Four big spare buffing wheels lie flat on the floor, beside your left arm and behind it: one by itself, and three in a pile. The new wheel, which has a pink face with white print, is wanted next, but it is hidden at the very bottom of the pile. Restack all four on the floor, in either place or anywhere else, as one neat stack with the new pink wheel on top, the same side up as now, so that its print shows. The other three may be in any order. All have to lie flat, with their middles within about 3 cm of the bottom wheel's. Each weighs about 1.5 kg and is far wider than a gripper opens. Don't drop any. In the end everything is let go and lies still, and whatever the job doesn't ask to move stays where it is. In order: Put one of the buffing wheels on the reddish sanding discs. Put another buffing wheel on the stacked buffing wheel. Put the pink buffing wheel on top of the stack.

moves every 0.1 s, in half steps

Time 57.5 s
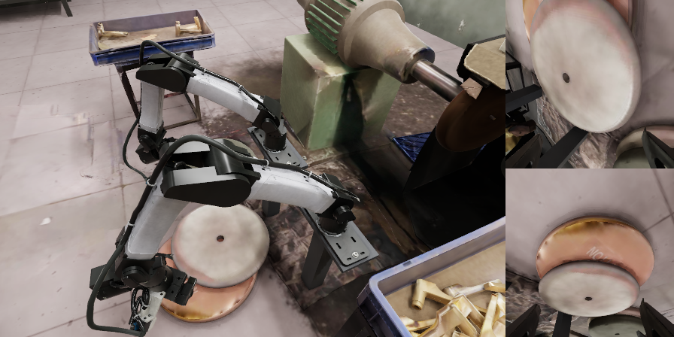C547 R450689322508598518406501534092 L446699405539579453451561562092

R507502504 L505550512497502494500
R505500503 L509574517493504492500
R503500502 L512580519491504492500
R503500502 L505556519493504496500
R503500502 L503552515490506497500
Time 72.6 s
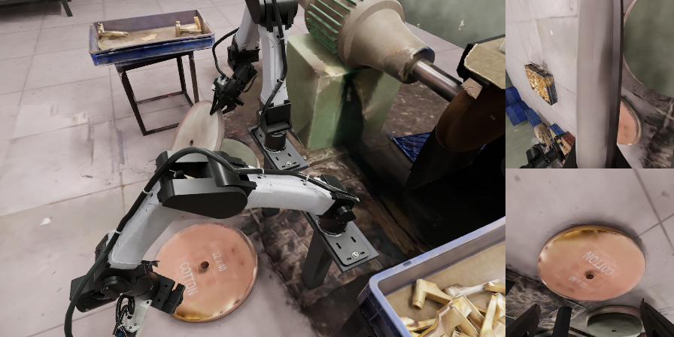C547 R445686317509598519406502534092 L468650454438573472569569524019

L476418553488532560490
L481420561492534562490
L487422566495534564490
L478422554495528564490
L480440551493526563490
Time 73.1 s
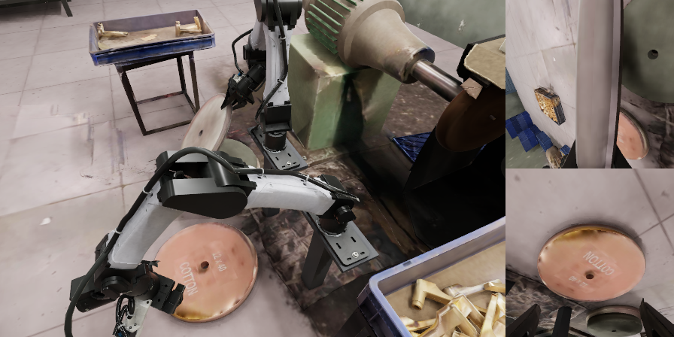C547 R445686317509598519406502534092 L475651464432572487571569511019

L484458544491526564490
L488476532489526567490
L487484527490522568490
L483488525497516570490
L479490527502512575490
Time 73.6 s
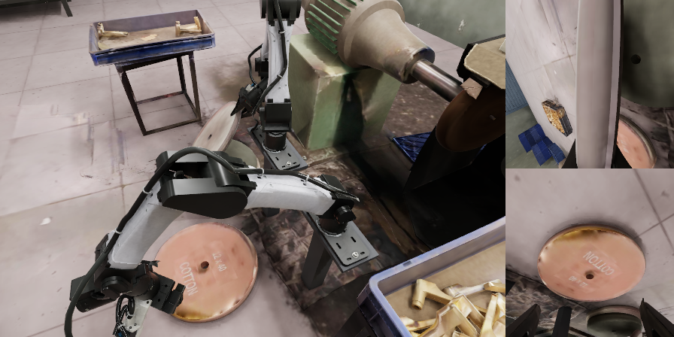C547 R445686317509598519406502534092 L483663467429570493570571497019

L482490531509510572490
L486490536513510570490
L488486544515510562490
L496496542515510553490
L506508538517510547490
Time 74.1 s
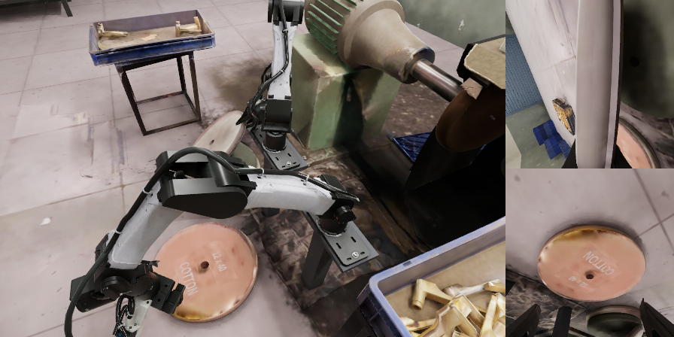C547 R445686317509598519406502534092 L487673467419559493559580495019

L510514534515510541490
L512516530514510536490
L511516529514510531490
L509514528513510529490
L507512525512510528490
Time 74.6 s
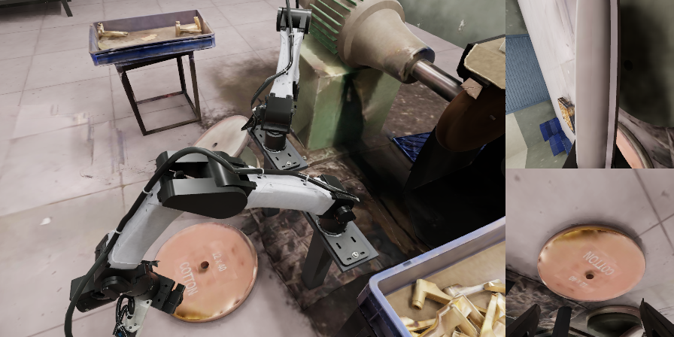C547 R445686317509598519406502534092 L492680467414551494552585496019

L500504523509512524490
L499504522508512523490
L500502521506512522490
L502506520505514524490
L502506517505514524490
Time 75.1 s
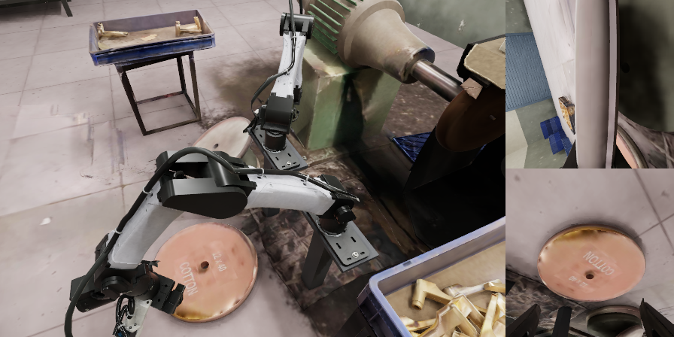C547 R445686317509598519406502534092 L493683468413549494549587497018

L499504518504514521490
L499500518504514521490
L497500517503514523490
L497498517501514522490
L495496516502516520490
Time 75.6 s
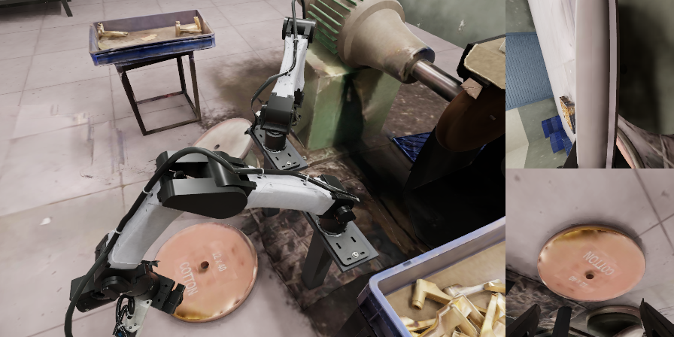C547 R445686317509598519406502534092 L494685468412547494547588499018

L494492515503516518490
L494492515501516519490
L492492514501516519490
L494492515501516519490
L494492515501516519490
L492492514501516519490
L494492515501516519490
L492490514501516519490
L501478526508512514540
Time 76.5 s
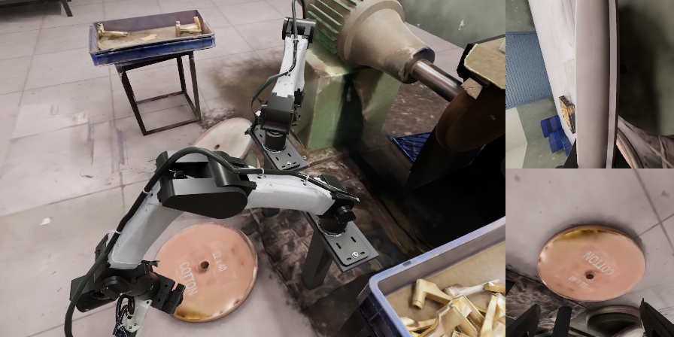C547 R445686317509598519406502534092 L494684468412546494546589499024

L510464538516510512540
L499488522506506513540
L487516506498504515535
L482536511496502511528
L475546507493500508510
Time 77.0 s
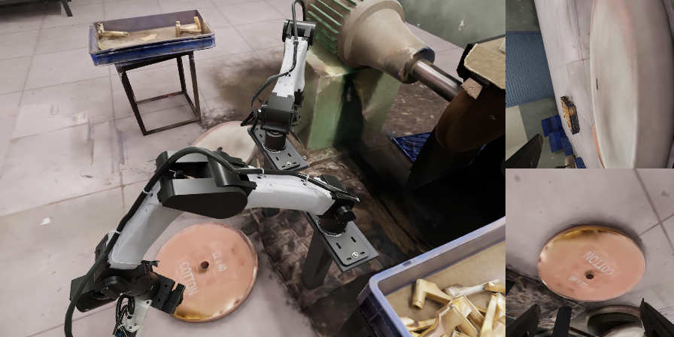C547 R445686317509598519406502534092 L494686471410544494544590502092

L468550507494496503500
L466556510494496499500
L474568508493498492500
L483576506492500486500
L494580487487500479500
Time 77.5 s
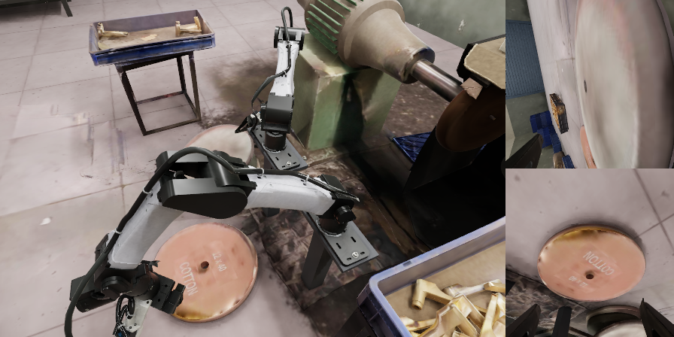C547 R445686317509598519406502534092 L489696474414549491549587509092

L501582466483502474500
L506574462483504474500
L505566459483504474500
L502554464483504478500
L500544468485504482500
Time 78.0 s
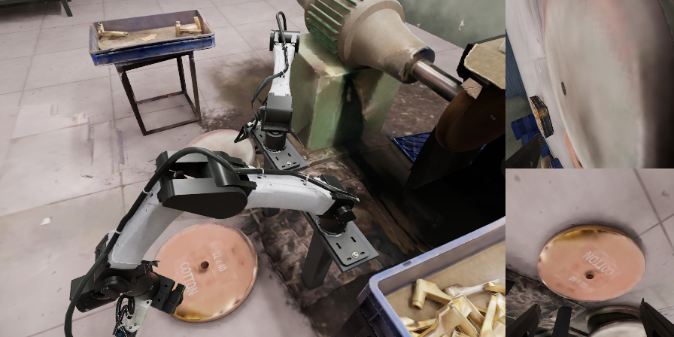C547 R445686317509598519406502534092 L489706473422562490561579510092

L509538484489506487500
L517534498492506491500
L522532499492506493500
L524530498494504494500
L528526495496506495500
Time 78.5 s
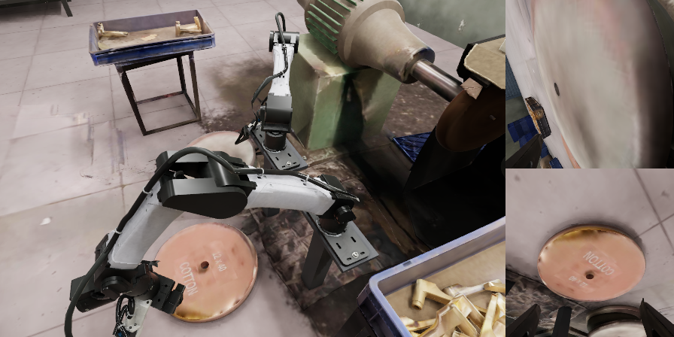C547 R445686317509598519406502534092 L491708473425566489565575508092

L530526492496504495500
L528528491496504495500
L527528490496502495500
L533530487497502494500
L540532486497500494500
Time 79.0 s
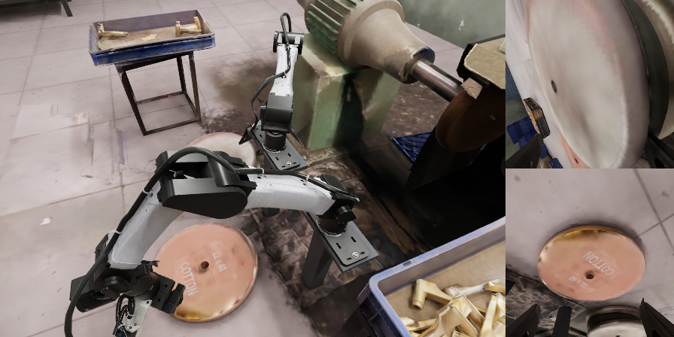C547 R445686317509598519406502534092 L495709474427567489567574507092

R518524506504508498500 L545532487496500495500
R536548509507518492500 L545530489
R538548510507516492500 L533532491
R538544510506520494500 L525508496505498487500
R525532508506524501500 L517480498504496481500
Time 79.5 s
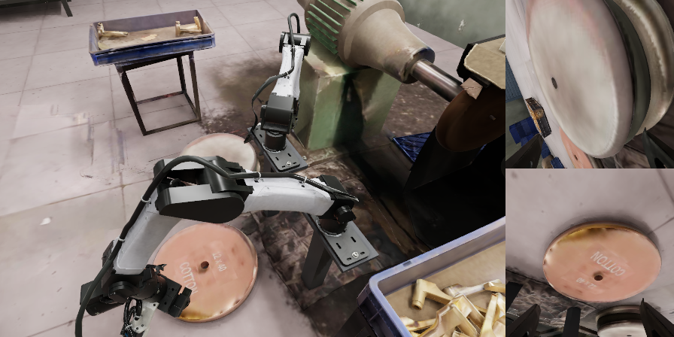C547 R449691318513597520409503542092 L500707474426566489566575506092

R519526507506528506500 L518452508505496475500
R520524505505524503500 L521462519506496474500
R525528508506526501500 L517464519502496469500
R524532510507530504500 L516464509495498465500
R526534511509534505500 L516458512494500462500
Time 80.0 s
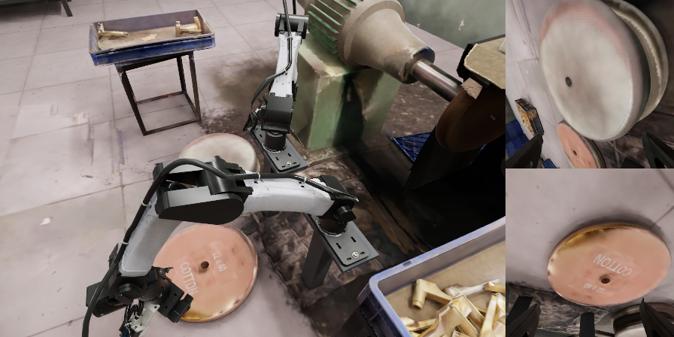C547 R450695318511597520417498556092 L500692479434574491573567512092

R531540514510540506500 L520462533501502463500
R531544514512546507500 L523470541502504464500
R535548516511550509500 L523476544503504467500
R535548516513554510500 L524474554506504466500
R535544516511550509500 L525466568510506467500
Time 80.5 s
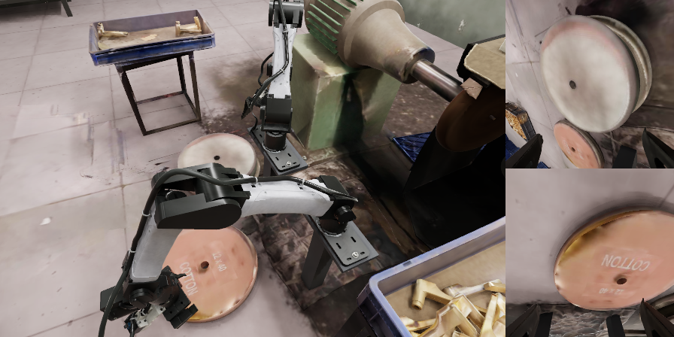C547 R453702319511597522434491575092 L499682485443582492580558514092

R531540514511544509500 L526458578513506466500
R530536513511540509500 L525456580513506466500
R531536514511538509500 L527454581513508466500
R530536515509538508500 L530452580514508469500
R532536516510538506500 L533452579514510469500
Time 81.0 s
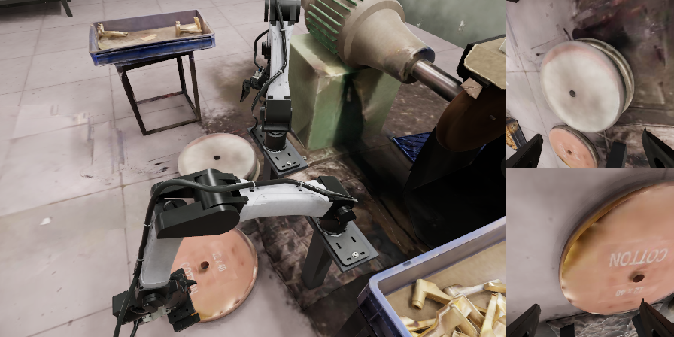C547 R457708320509597523456483588092 L499669496453588497587547517092

R532538516509538508500 L534448580515510470500
R532540516511538509500 L534444577515510470500
R532540516511536509500 L536442577517510471500
R529540514511534509500 L539438576517512471500
R522538513510534510500 L541434572517514471500
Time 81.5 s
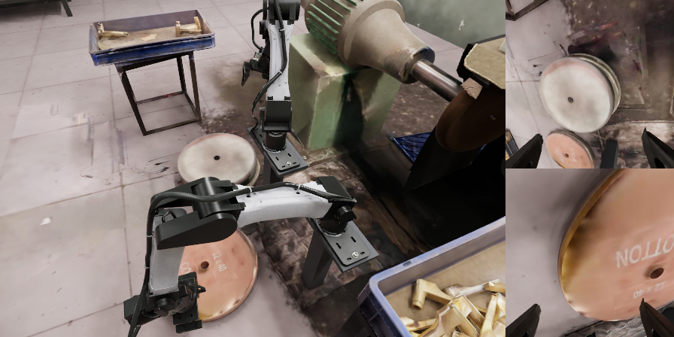C547 R460716321508596525479477595092 L501654507463593504592536517092

R518536513510532510500 L540432570519514472500
R514536513509530512500 L544428567519514472500
R508538509509526512500 L546426564519516472500
R505540507508524514500 L546426564519516472500
R500538507507518511500 L552424558519518472500
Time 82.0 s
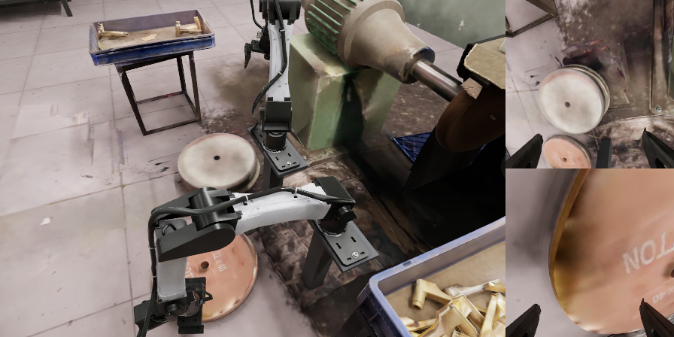C547 R462724322507596528496473596092 L505638514471595512595527515092

R494534506507514511500 L557422554521518473500
R490530506507510511500 L560420551520520474500
R489520503507506508500 L553444545516518477500
R491510504506504506500 L552442542516518477500
R491502504504502505500 L556438535514520476500
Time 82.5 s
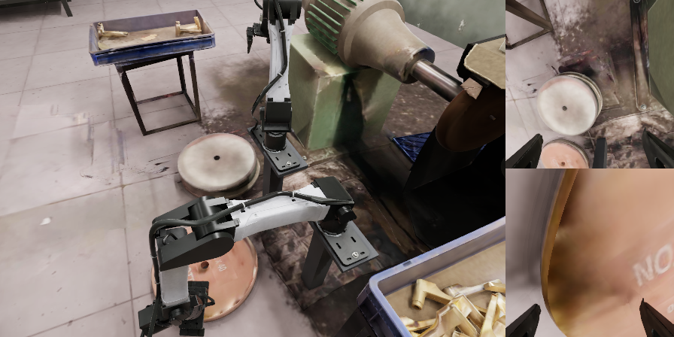C547 R462729322505595529502471596092 L508625517478596518597520512092

R491498504503502506500 L558428536517520475500
R494498503 L562416536520522474500
R495498504 L565414531520524474500
R495498504 L566422529519524476500
R495498504 L560446528515522479500
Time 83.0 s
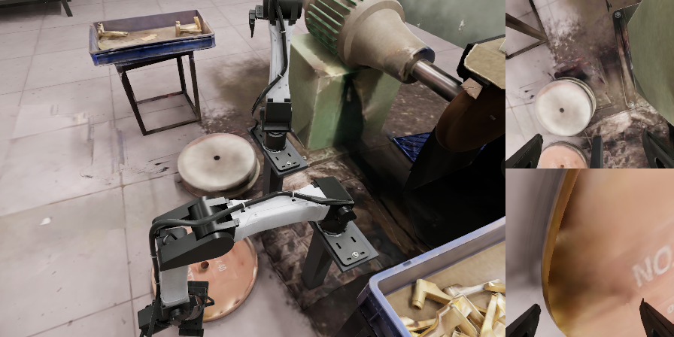C547 R462729322505595529502470596092 L512610518486596526599513507092

R495498504 L559454525512520479500
R495498504 L557462522512520479500
R495498504 L557460522514520480500
R498498503 L555462521513520482500
L554464522511518481500
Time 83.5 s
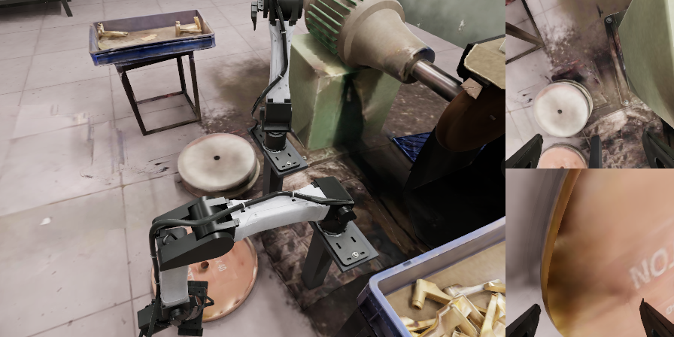C547 R461729322504595530503470595092 L514604517489595528599510505092

L551468523511518481500
L550472525510518483500
L550474522512518484500
L549474524512516484500
R503500502 L550478522512516484500
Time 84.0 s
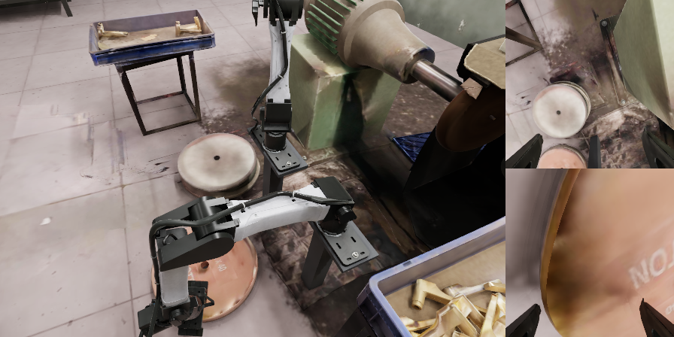C547 R461729322503595531503469595092 L515600517492595530600507503092

L547482523509516484500
L544484523509516484500
L543488525508514486500
L543490525508514486500
L541490524508514486500
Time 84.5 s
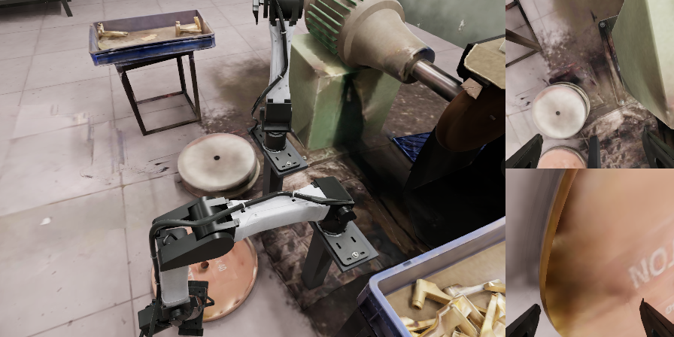C547 R461729322503595531503469595092 L516599517493595531600507502092

L541492524508514486500
L541492524508514486500
L541492524508514486500
L541492524508514486500
L541492524508514486500
L538494522507512488500
L526500515503508490500
L516506509500506493500
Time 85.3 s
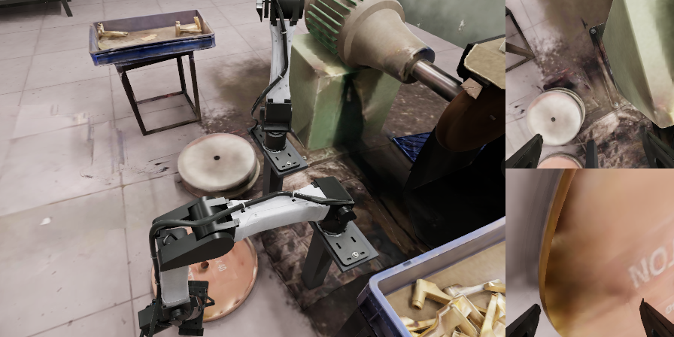C547 R462729323503595531503469595092 L520597519498594535600503497092

L509508508
L507508508
L505510507
L504510509
L504510509
L504510509
L504510509
L504510509
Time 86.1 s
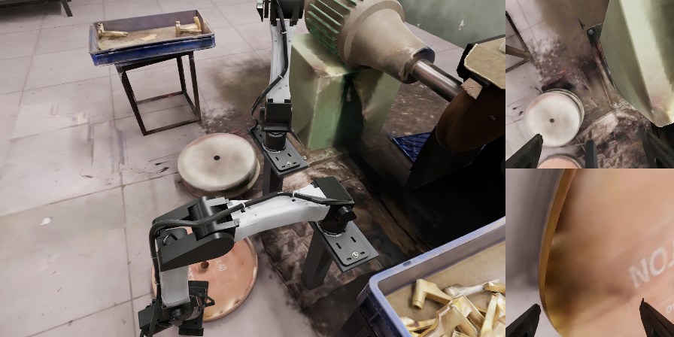C547 R462729323503595531503469595092 L521597519500594535600501496092

L502510508
L501512505
L501510503
L499508502
L499508502
R515508514502498497500 L499508502
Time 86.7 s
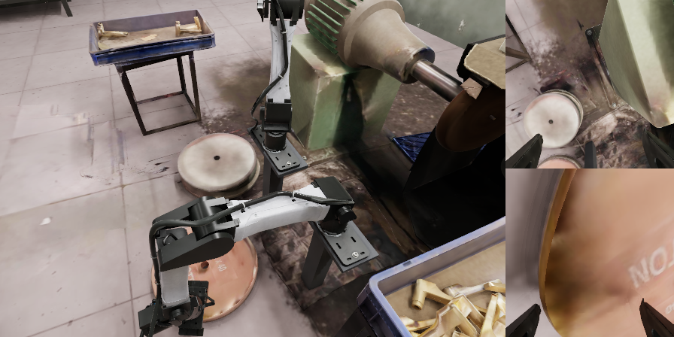C547 R462729323503595531503469595092 L521597520501594535600500496092

R531516527505498491500 L499508502
R533512542510500490500 L499508502
R525508552516500493500 L499508502
R499488562519500499500 L499508502
R479466576522502506500 L499508502
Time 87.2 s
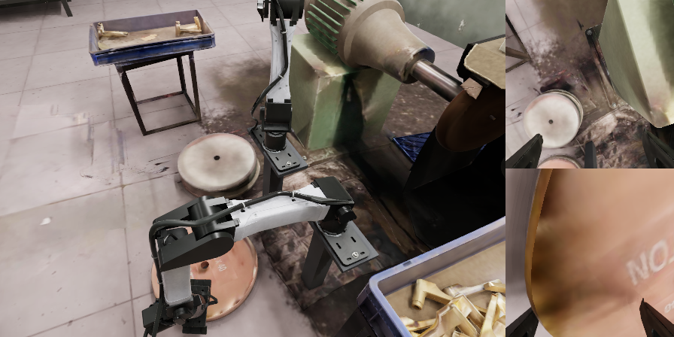C547 R464730324504595532502468595092 L521597520501594535600500496092

R480466590522502506500 L499508502
R481468600522502506500 L499506502
R479468604524500507500
R478468601524498507500
R496480602528498500500
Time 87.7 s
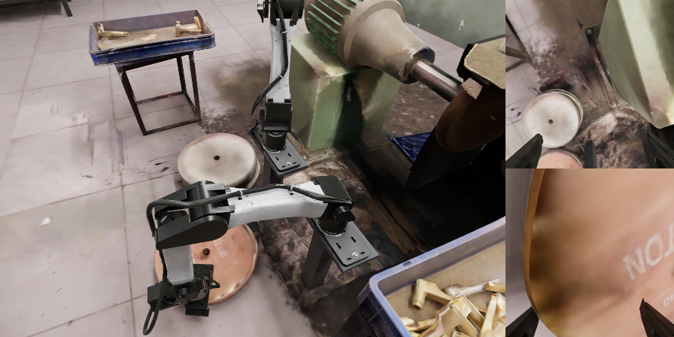C547 R464729337504594535504465594092 L521598520501594534600500496092

R513492600534496494500
R523500596535496492500
R524502581532496493500
R526502582533498491500
R528502583533500491500
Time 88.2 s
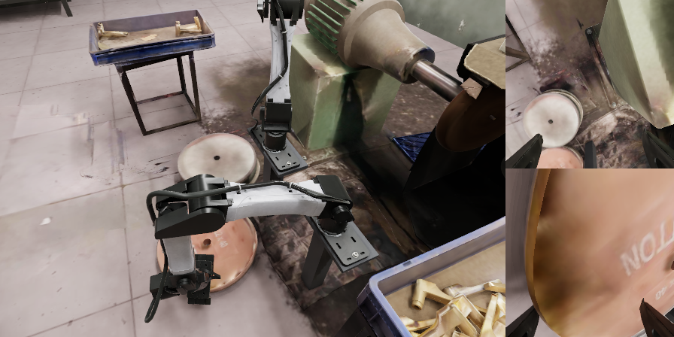C547 R464728345505591542502458591092 L521598520501594534600500496092

R526502587535500492500
R525502584532500493500
R525502580532500493500
R525502572529500494500
R525500568527500493500
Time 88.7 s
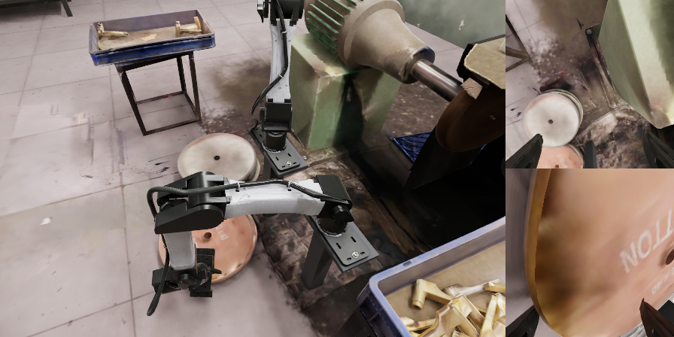C547 R465728351505587548501452588092 L521598520501594534600500496092

R525500565527500493500
R525502561525502493500
R525502556525502493500
R526500559525502493500
R527498564527502493500
R527498564527502493500
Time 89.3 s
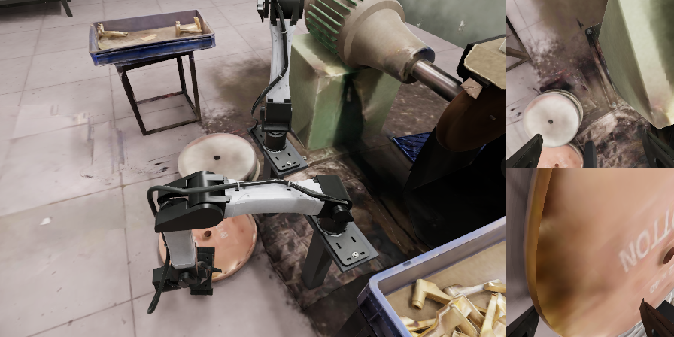C547 R465728352505587550500450587092 L521598520501594534600500496092

R528498563527502493500
R528498563527502493500
R528498563527504493500
R528498563527504493500
R527498562526502494500
R527498562526502494500
R528498563527502493500
R517512538521498496500
R506526513514492499500
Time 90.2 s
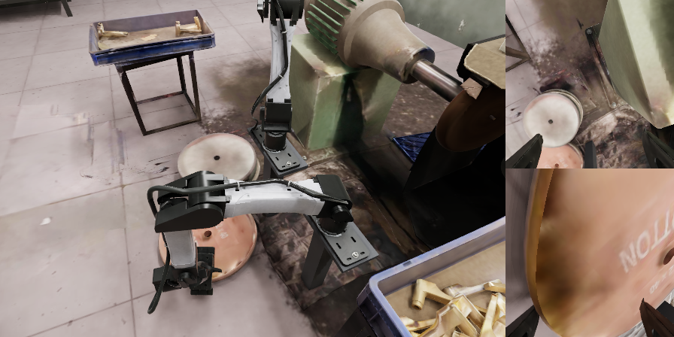C547 R464728352504587550500450587092 L521598520501594534600500496092

R498534499511488502500
R504530505512490500500
R507522508508494498500
R502512513508498498500
R504510521510498499500
